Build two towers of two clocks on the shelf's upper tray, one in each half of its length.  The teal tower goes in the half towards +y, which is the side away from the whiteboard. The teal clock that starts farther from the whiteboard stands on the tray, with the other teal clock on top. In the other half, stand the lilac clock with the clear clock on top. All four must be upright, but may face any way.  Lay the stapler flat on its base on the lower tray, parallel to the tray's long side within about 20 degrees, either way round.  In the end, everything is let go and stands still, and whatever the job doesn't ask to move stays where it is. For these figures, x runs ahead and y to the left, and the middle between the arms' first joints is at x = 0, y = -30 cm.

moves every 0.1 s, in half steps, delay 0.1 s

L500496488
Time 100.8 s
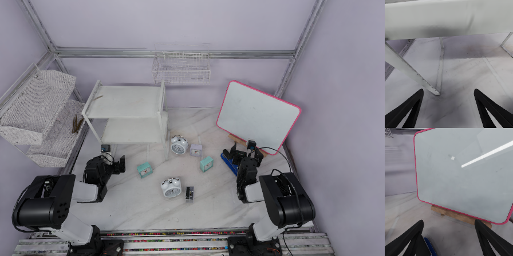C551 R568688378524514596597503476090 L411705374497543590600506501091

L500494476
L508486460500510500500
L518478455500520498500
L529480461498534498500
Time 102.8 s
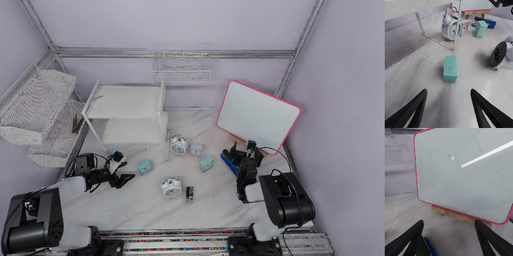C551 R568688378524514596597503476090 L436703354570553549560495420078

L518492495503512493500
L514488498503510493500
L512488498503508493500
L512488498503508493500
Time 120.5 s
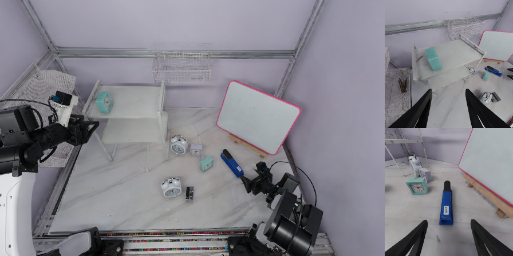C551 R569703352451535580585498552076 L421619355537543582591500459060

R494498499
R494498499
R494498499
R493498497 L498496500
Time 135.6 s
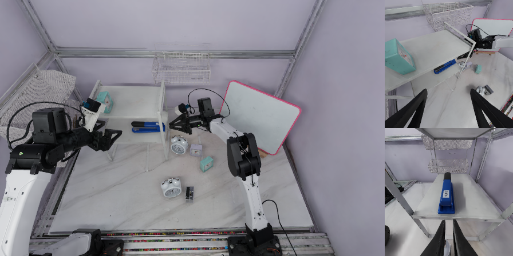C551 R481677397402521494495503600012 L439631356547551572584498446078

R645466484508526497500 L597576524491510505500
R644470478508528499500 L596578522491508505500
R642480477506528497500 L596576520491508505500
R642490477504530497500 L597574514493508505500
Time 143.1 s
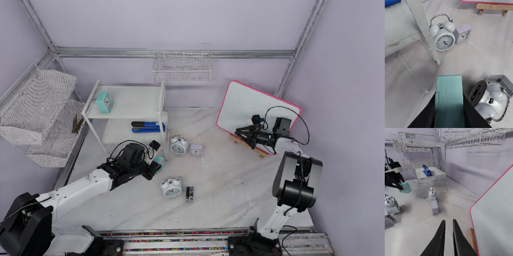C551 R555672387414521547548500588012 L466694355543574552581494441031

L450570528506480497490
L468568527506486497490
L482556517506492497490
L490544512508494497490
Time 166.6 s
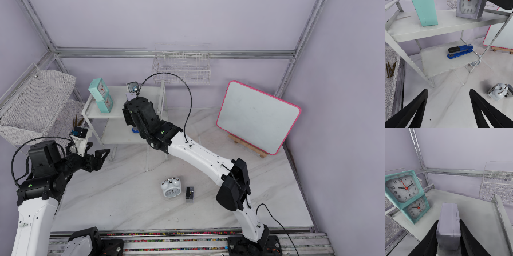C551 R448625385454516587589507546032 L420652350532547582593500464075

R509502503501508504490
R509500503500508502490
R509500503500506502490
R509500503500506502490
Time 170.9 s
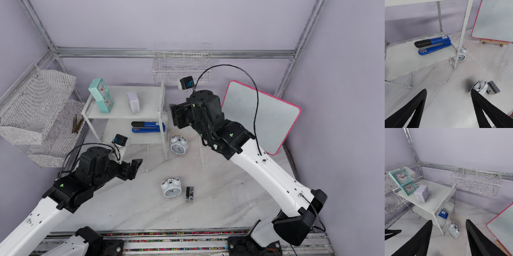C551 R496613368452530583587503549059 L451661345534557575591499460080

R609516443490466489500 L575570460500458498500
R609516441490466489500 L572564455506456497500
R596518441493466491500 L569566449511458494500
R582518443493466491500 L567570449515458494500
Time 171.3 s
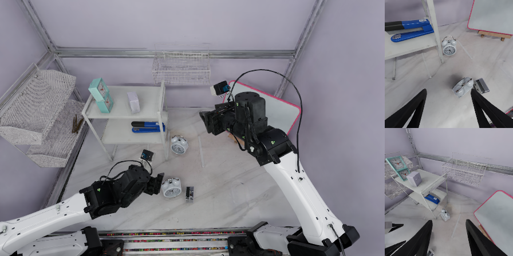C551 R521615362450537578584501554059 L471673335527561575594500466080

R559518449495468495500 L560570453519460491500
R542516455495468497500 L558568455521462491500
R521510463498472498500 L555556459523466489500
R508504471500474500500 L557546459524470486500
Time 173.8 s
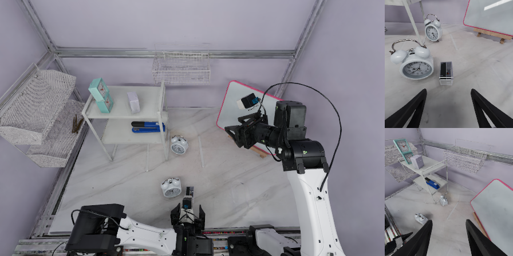C551 R537621352443545569577500563059 L503701314510544589599495491080

R490482503507492505500 L488506502501500508500
R490482503507492505500 L490504501
R492484503507494503500 L492504501
R495486505506496501500 L492504499
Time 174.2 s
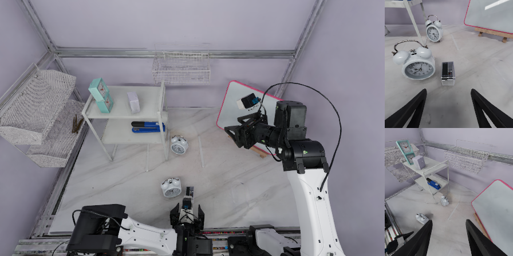C551 R537620352441544568576501565059 L503701315509543590600497491080

R497488507506496501500 L492504499
R497488507 L492504499
R497488507 L492504501
R499490508 L492504501
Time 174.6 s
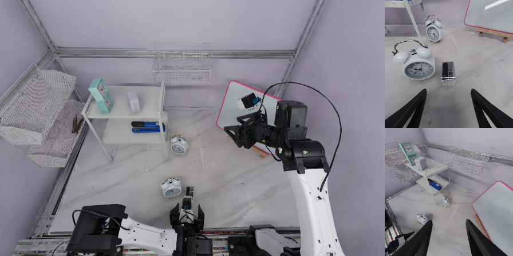C551 R536620352440543567575501566059 L503701315509543590600497491080

R499490508 L492504501
R499492508 L494504499
R499490506 L494502499
R499490506 L494502499
R499490506 L494502501
R499490506 L498516512500498502500
R499490506 L502528526500496502500
R499490506 L504544542
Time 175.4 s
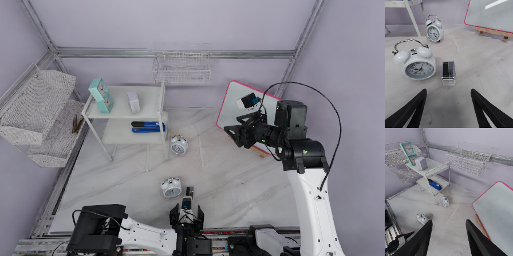C551 R536620352440543567575501566059 L502702315509543590600498492080

R499492506 L506554556
R499492506 L510548553
R501492504 L517540546
R500492502 L521528531
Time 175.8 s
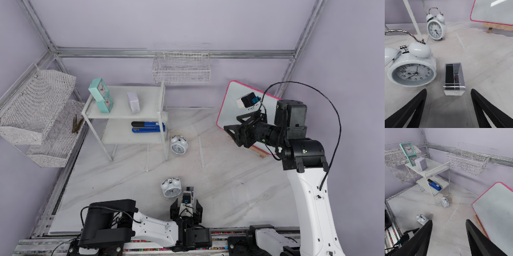C551 R536619353440543567575501566059 L501709323504543590600501495080

R500494502 L519522521
R500494502 L518514509498504498460
R500494502 L513512504496504499460
R500494502 L510510500496502499460
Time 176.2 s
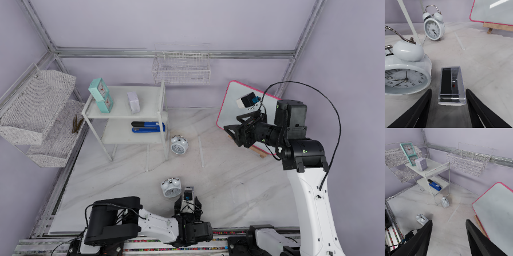C551 R536619353440543567575501566059 L502712327505541591600500494051

R500494502 L508508501496502499460
R500494502 L508508501496502499466
R500494502 L508508501496502499466
R500496500 L508508501496502499466
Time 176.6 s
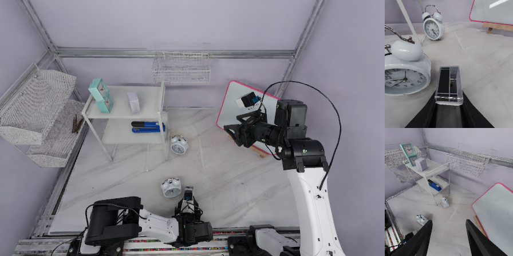C551 R536619353440542568575500566059 L503712327506541591600500494035

L508492501
L509476503498502498490
L517448508
L526422512
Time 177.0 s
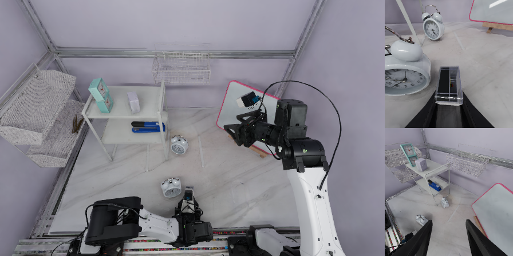C551 R536619353440542568575500566059 L503712327505541591600501494035

L550390523499504494490
L565374531499504492490
L571364540499506496490
L565360545498508500490
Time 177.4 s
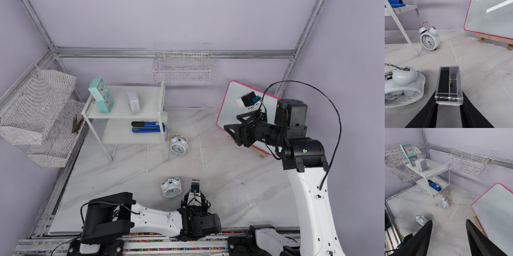C551 R536619353440542568575500566059 L511698331506540591600499494035

L538352549496506503490
L514344553495506505490
L475344550494504503490
L448344546496502503490
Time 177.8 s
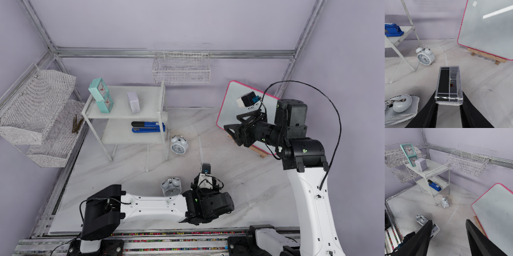C551 R536619353440542568575500566059 L518678340507540591600498493035

L427352539496500501490
L422360536
L418364533496500499490
L412362533498500498490
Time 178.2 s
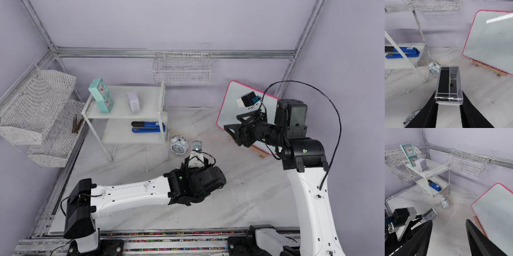C551 R536619353440542568575500566059 L507657348503541591600500497035

L414356533
L412352531499502496490
L414352533501502496490
L416354533
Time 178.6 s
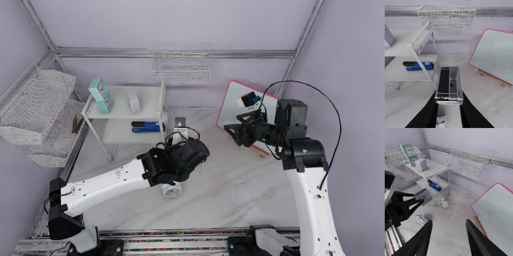C551 R536619353440542568575500566059 L494637356499541591600499501035

L416370535500504498490
L416382535500506500490
L411402540498504502490
L408418546498504502490
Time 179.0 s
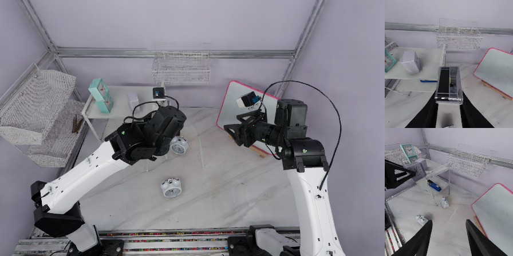C551 R536619353440542568575500566059 L479616364496539592600497505035

L405436555496504503490
L410452558496504503490
L418464559494506503490
L426470558496508501490
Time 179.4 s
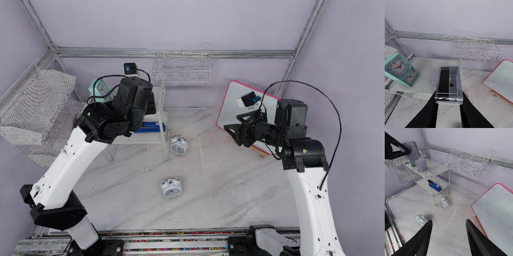C551 R536619353440542568575500566059 L460606374490539592599498512035

L441478549498508498490
L453484539500510498490
L481492523501512496490
L500492512503514495490
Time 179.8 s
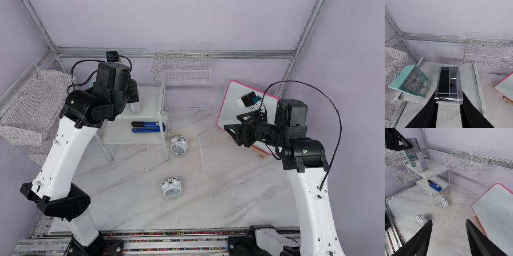C551 R536619353440542568575500566059 L446605382485542590599501516035

L513492506505512493490
L514480500511512490490
L510464497514508488490
L507456493516508487490
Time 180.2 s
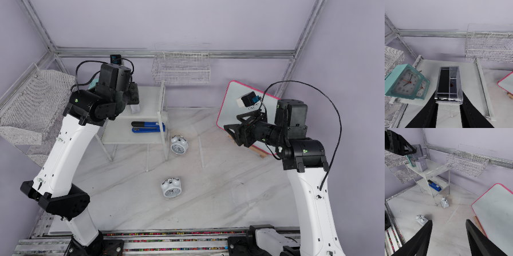C551 R536619353440542568575500566059 L446610384486547587599505513035

L505448491518508487490
L505448491518506487490
L503450491516506487490
L503450491516506487490
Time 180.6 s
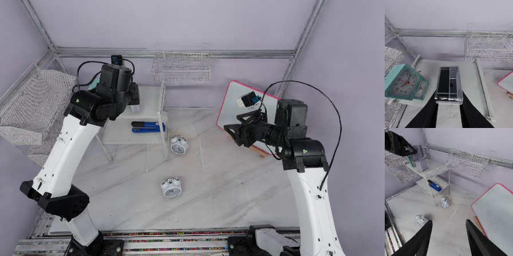C551 R536619353440542568575500566059 L446610385487546588599504513035

L502452490516506487490
L502452490516506487490
L502452490516506487490
L503452491516506487490
L503452491516506487490
L503456491515506490490
L503464493513506492490
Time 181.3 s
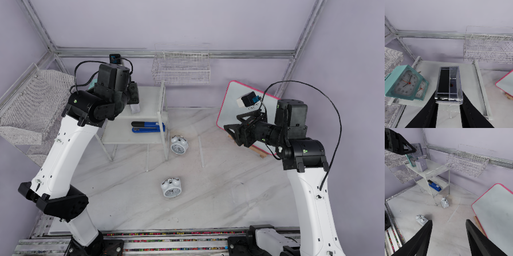C551 R536619353440542568575500566059 L447608384488545589599502512035

L503468495511504492490
L503470495511504492490
L501470496509504493490
L501470496509504493490
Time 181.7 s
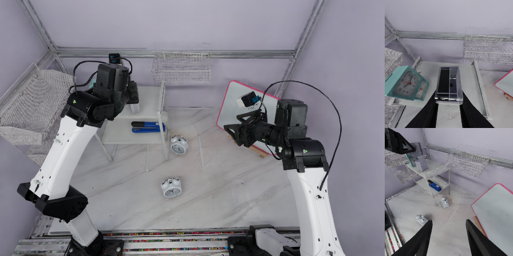C551 R536619353440542568575500566059 L447608384488544589599502512035

L501470496509504493490
L503472495509504493490
L503472495509504493490
L501474496509504493490
L501474496509504495490
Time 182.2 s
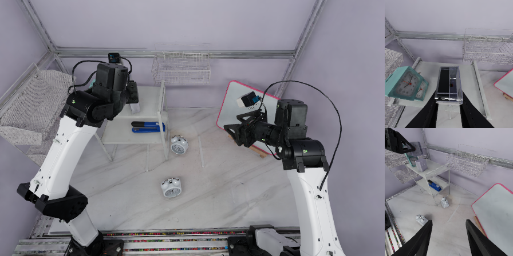C551 R536619353440542568575500566059 L447608384489544589599501511035

L501474496509502495490
L501476496509502495490
L501476496507502495490
L501478496507502495490
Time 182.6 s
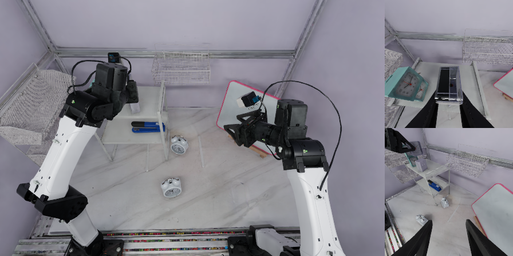C551 R536619353440542568575500566059 L447607384490543589599501511035

L501478494507502495490
L501480496507502495490
L501480496507502495490
L503498493502502500490
L505514493496504503490
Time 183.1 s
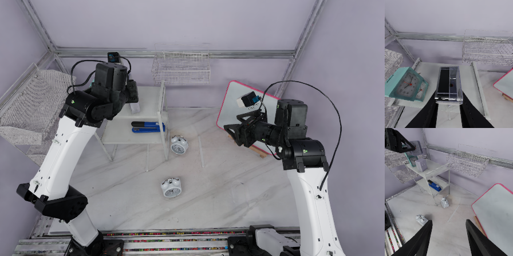C551 R536619353440542568575500566059 L447607384490543590599501511035

L505524493497504505490
L505526493
L505522493502502500490
L505514495506502497490
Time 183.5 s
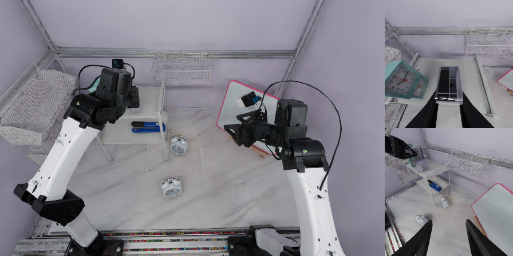C551 R536619353440542568575500566059 L446613384488547588599505511035

L504520499
L506528501
L506528501
L509528503
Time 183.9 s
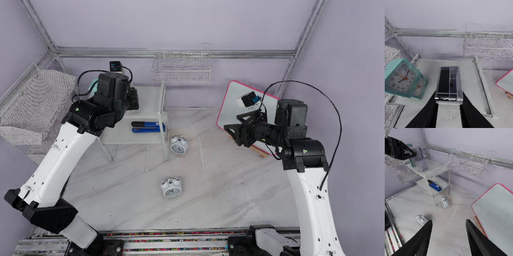C551 R536619353440542568575500566059 L446613383490543590599502511035

L507528503493502505490
L507528503493502505490
L506528501493502505490
L506528501491502505490
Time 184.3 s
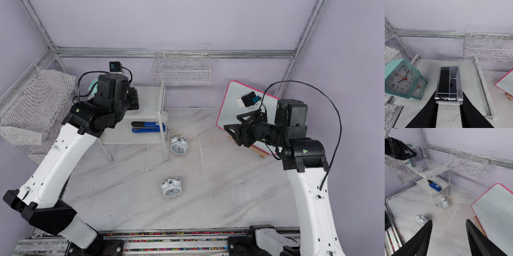C551 R536619353440542568575500566059 L446613383490542590599501511035

L506528499491502505490
L506528499491502505490
L506528499491502505490
L506528499491502505490
L506528499491502505490
L506528499491502505490
L506528499491502505490
L506526499490502503490
L506526499490502503490
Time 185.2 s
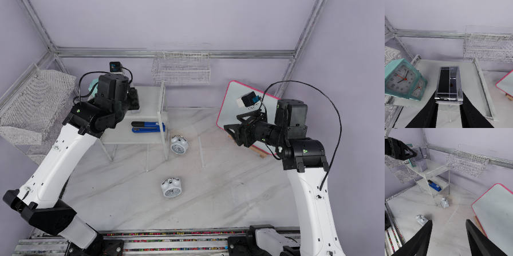C551 R536619353440542568575500566059 L446613383489541590599501511035

L506526499490502503490
L504512499490502503490
L506500499490502503490
L506492499490502503490
L508482499494502503490
L512484500
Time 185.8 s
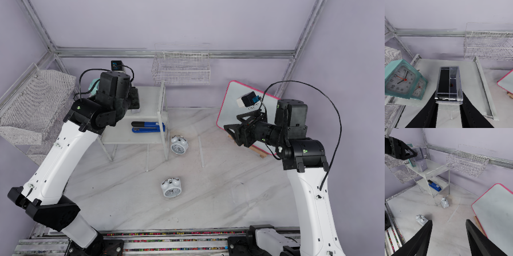C551 R536619353440542568575500566059 L446613384488545589599504511035

L516484502
L512494502
L509504505
L505512505503500495490
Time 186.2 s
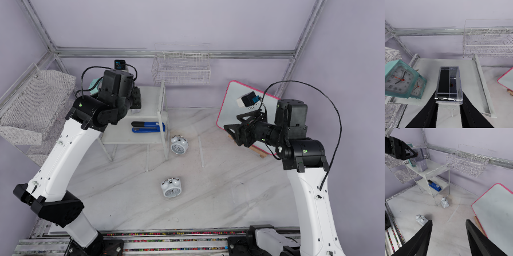C551 R536619353440542568575500566059 L448613384488546588599506510035

L505520503
L505518503
L505518503
L505520503
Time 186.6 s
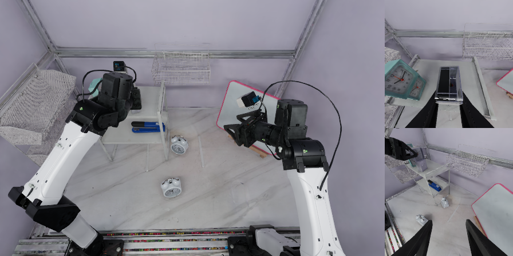C551 R536619353440542568575500566059 L448613384489543590599504511035

L505520503
L505520503
L505520503494502499490
L505520503494502499490
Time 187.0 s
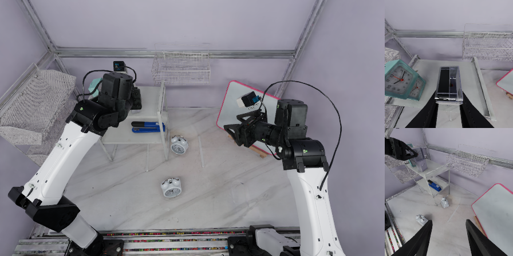C551 R536619353440542568575500566059 L448613384489542590599503511035

L504518501494500499490
L504518501494500501540
L504518501494500501540
L505516503494502499537
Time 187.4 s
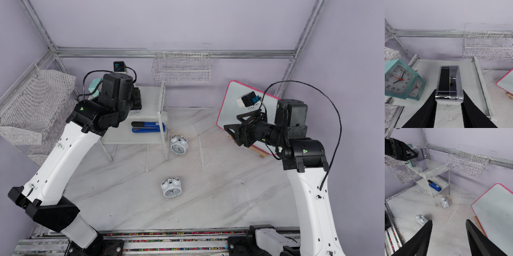C551 R536619353440542568575500566059 L448615384488544589599505511056

L505498505501502496506
L505486505505500493500
L505482505507500493500
L505480505509500493500
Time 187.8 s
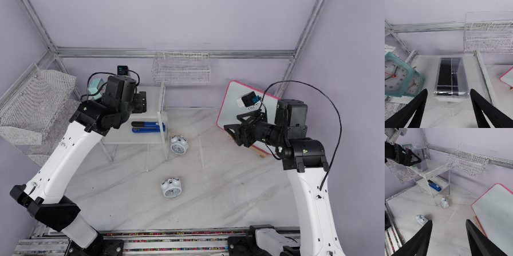C551 R536619353440542568575500566059 L448618383488548587599507510077

L505478505509500493500
L506470489509500493500
L508460471511500490500
L511452436511500490500
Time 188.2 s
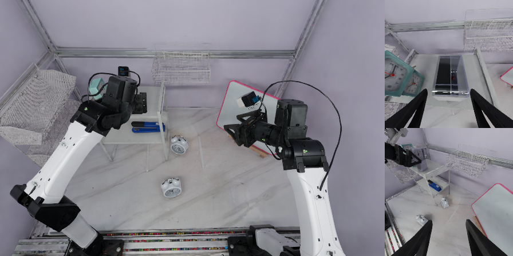C551 R536619353440542568575500566059 L449619383488549586599508509077

L506440406513496490500
L497436387512494488500
L487442385512490488500
L481460402511488490500
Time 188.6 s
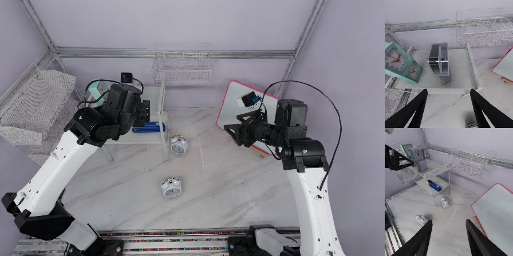C551 R536619353440542568575500566059 L454616369493549587600508504077

L482472418509486491500
L482480444509486493500
L480482461509486491500
L479480479509486491500
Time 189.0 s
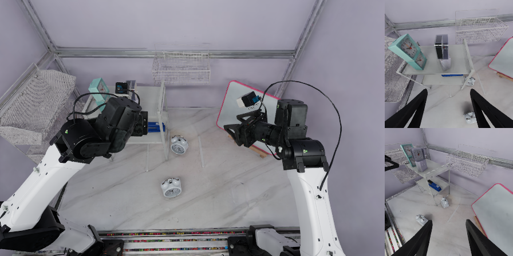C551 R536619353440542568575500566059 L455614356492549587600508504077

L480474489510488488500
L481470495512490488500
L485468496512492488500
L485468496512494488500
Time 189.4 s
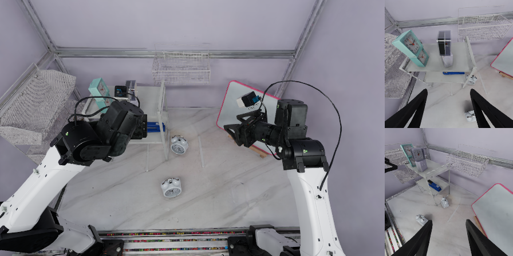C551 R536619353440542568575500566059 L454616355490549586599509507077

L487468496512494488500
L487468496512494488500
L488468498512494488500
L490468498512494488500
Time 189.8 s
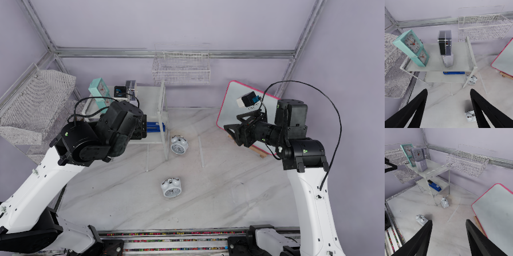C551 R536619353440542568575500566059 L454616355489549586599509507077

L490468498512494488500
L490466498512494488500
L490468498512494488500
L490468498512494488500
L490466498512494488500
L490468498512494488500
L490468498512494488500
L490468498512494488500
L490468498512494488500
L490468498512494488500
L491470497510494488500
L494474499509496491500
L498482500505498493500
